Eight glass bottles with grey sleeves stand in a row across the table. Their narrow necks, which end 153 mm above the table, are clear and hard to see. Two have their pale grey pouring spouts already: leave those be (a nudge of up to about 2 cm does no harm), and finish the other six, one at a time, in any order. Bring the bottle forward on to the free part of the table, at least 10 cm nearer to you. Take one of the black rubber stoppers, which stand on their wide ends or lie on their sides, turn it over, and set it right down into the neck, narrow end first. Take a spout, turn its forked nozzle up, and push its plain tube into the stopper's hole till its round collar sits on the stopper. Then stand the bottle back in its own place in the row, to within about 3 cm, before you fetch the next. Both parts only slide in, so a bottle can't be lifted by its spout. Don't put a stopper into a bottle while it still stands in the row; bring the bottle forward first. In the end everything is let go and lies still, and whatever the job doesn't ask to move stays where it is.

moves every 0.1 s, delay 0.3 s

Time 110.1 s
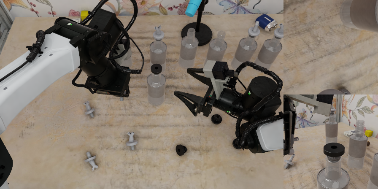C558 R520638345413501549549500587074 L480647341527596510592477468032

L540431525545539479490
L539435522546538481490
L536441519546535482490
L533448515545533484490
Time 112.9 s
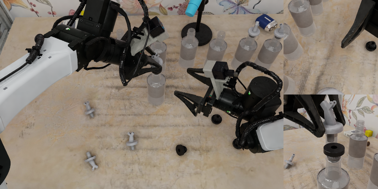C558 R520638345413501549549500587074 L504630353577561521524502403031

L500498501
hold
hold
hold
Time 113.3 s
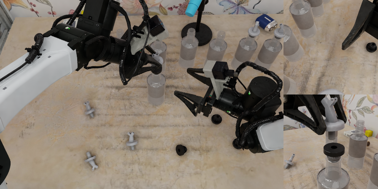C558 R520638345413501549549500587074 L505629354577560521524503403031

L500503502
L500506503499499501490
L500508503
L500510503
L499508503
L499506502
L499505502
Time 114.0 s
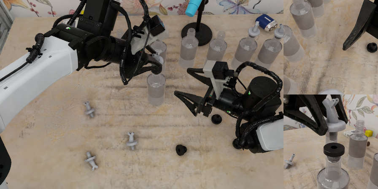C558 R520638345413501549549500587074 L505629354577560521524503403031

L499505501
L499505501
L499505501
L499505501
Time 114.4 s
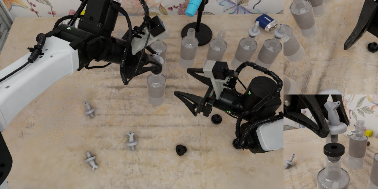C558 R520638345413501549549500587074 L505630355577560521524503403031

L499505501
L499504500
L499502500
L499502500
L499502499
L499502499
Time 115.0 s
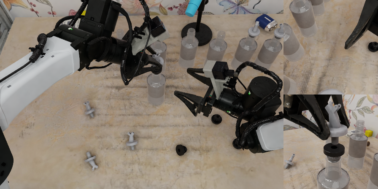C558 R520638345413501549549500587074 L505630355577560521524503403031

L499502499
L499502499
hold
hold
hold
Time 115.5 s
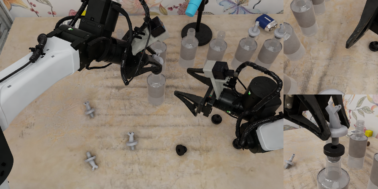C558 R520638345413501549549500587074 L505631355576561522525503403031

hold
hold
L501499499499500500490
L501500499
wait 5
L501501499
L501502499
L501507499498501501490
L501511500497501501490
L501516500496501502490
L501517500496501502490
L502513500497501501490
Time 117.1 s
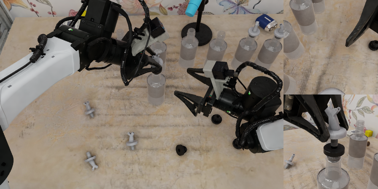C558 R520638345413501549549500587074 L505632355576561521525502403031

L502510500
L501505500
L501503500
L501503500
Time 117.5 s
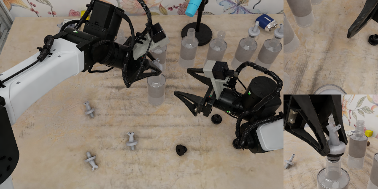C558 R520638345413501549549500587074 L504637355575564518525498403031

L501503500
L501503500
L501503500
L501502500
L501502500
L501502499
L501502499
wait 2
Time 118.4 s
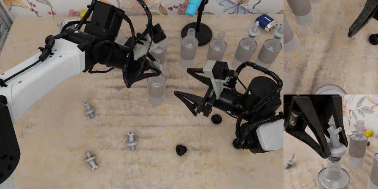C558 R520638345413501549549500587074 L505638355575564518525498403031

hold
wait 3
R505503509498508500495 L500501499499500501525
R509505518496516500495 L500501499499500501525
R518510529492530500500 L500501499499500501519
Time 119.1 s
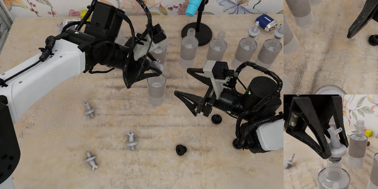C558 R520638345413501549549500587074 L505638355575563518525498403031

R525515537489542499500
R528519539487550498500 L494488498
R532520540487555496500 L488479495501501499500
R535521539489557494500 L483459500509499493500
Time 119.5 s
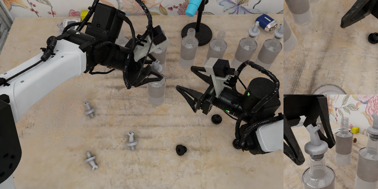C558 R522639349419502559559501581070 L505639355575564517525497403055

R536519538491558493500 L480437507516496487500
R531512538495553492500 L479436506528492473515
R526515535495548492500 L482444506536490461515
R518519525495534493500 L477481489532491457508
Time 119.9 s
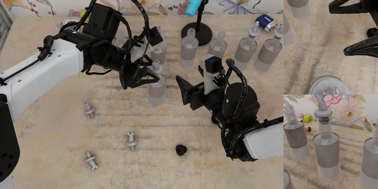C558 R526645359458513590591506542070 L501639354574565517525496403055

R509518517496522495500 L474501483530492456500
R507515508497513496500 L473523478518493466500
R504511505498508497500 L472540474506493475500
R503509503498505498500 L478530479503496482500
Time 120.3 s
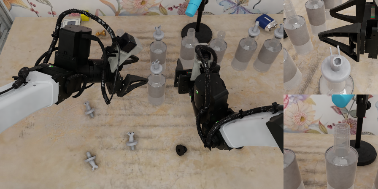C558 R529645368495515599600502504070 L494637352584542534535504407069

R501508503498503499500 L488509489503498488500
R499508503 L501470507512499490500
R499508503 L504462510514500492500
R499507502 L502472507509500494500
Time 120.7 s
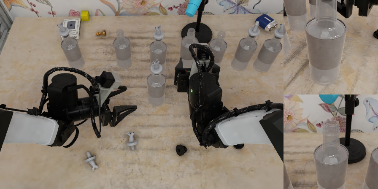C558 R531646369503516599600501497070 L485657344587529539543493410069

R499506501 L501478505507500496500
R499503500 L501483504505500497500
L500486504504499498500
L500489503503499499500
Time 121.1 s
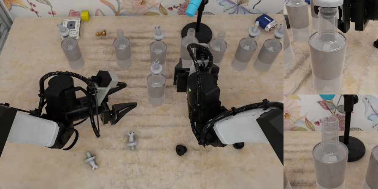C558 R531647370505517598600500495070 L486652345589521541542497410069

L500493502
L499497502
L499501501
L499502501
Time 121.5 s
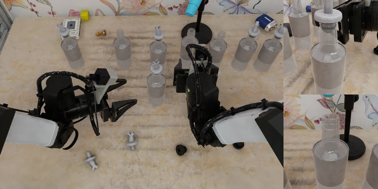C558 R531648370505518598600500495070 L486649345589518542542499409069

L499503501
L499503501
L499503501
L499503501
L500503500
L500502500
hold
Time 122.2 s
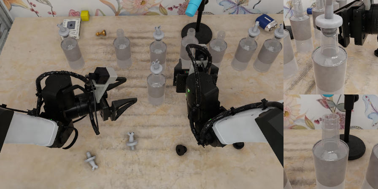C558 R531648370505518598600500495070 L486648346589517542543500410069

hold
hold
hold
hold
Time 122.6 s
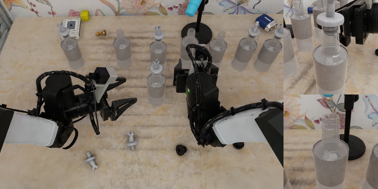C558 R531648370505518598600500495070 L486648346589518543543500410069

L503506504
L506512508502499499500
L517518513500499500500
L526523516498498500500
L536516517
L539509518499499500500
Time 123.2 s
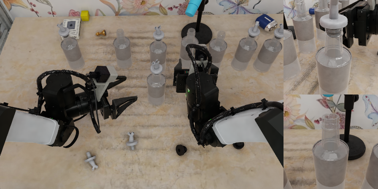C558 R531648370505518598600500495070 L486649348588517544544501410069

L533506517499499499500
L527507514
L517512508496500500500
L512514503495500501500
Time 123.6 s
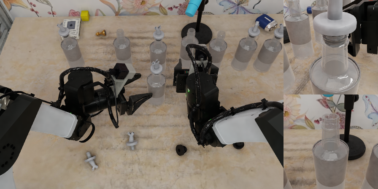C558 R531648370505518598600500495070 L498652353589517543543502410069

L506515500495500501500
L504515499495500501500
L503515498495500501500
L503515498496501500500
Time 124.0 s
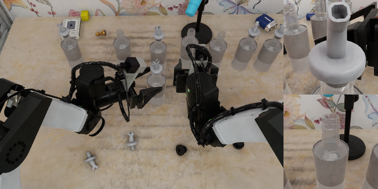C558 R531648370505518598600500495070 L503650356589515543543503410069

L503514498496501500500
L503514498496501500500
L503510498497500500464
L503504499499500500464
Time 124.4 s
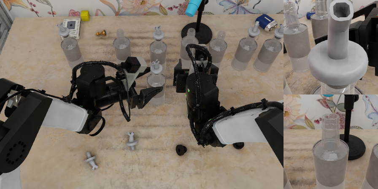C558 R531648370505518598600500495070 L503650356589516543543503410069

L502500500500500500481
L500500500500500500482
L500500500500500500482
L500500500500500500482
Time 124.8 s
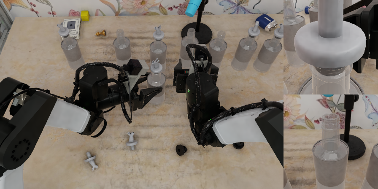C558 R531648370505518598600500495070 L504654356589518542543500410053

L500486502502499499490
L500472504504498498490
L487466510505491498490
L475461515506483498490
L449461523507469497490
L427464527507459497490
L409472530506451496490
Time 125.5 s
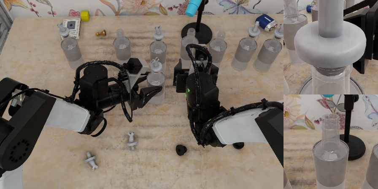C558 R531648370505518598600500495070 L503653357587519545546499411053

L401473532507447496490
L405471529509448496490
L408469528511450496490
L425471535510459496490
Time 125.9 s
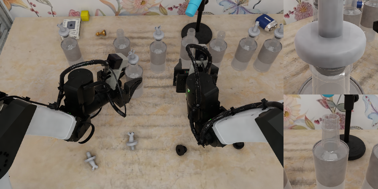C558 R531648370505518598600500495070 L484653363564523573575499434053

L440473543510467497490
L465473550510480497490
L485477551509490498490
L494487535508495498490
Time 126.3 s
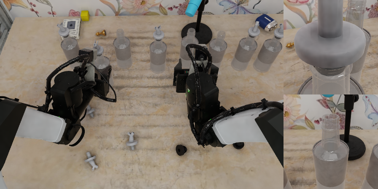C558 R531648370505518598600500495070 L460652373526523594596500474053

L496494521507497498490
L495498509505498499490
L494494505505498499490
L494495503503498500490
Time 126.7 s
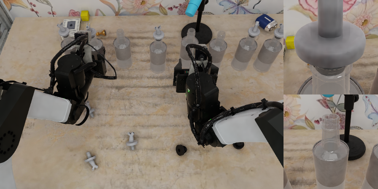C558 R531648370505518598600500495070 L456651387515518597599500485053

L494501501500498500490
L494501501
L494501501
L494500501
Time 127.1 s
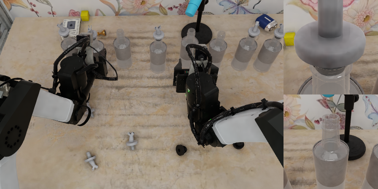C558 R531648370505518598600500495070 L457654388515518597599500485053

L494501501
L494501501
L494501501
L494501501
L495501501
L497501501
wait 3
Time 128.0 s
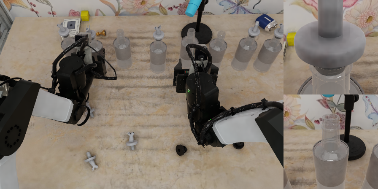C558 R531648370505518598600500495070 L455654388513518598599500487053

hold
R498506504501494500500 L500501499500501501517
R495512508501489500500 L500501499500501501517
R496518519500489499500 L501501499500501501514
R501520529498492497500 L502500499
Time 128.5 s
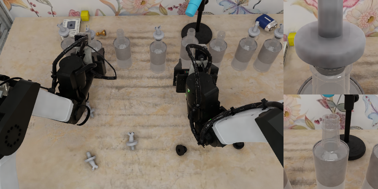C558 R530648370504518598600500495070 L455654389513518598599500487054

R502510538499496498500 L502493493502501500500
R500502542 L501487486503501500500
R499500536 L498482467504500499500
R500503531498499497500 L497474451506500499500
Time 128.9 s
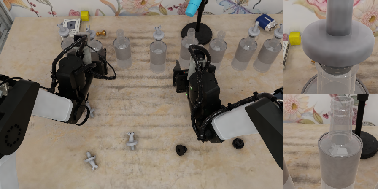C558 R529654374496519598600500504070 L454654389512518598599500487068

R502507519497500497500 L496468446507500499500
R503508512497501497500 L499469448507501498500
R505509505497501497500 L501478462506501499500
R506508503497501497500 L502487473503501499500
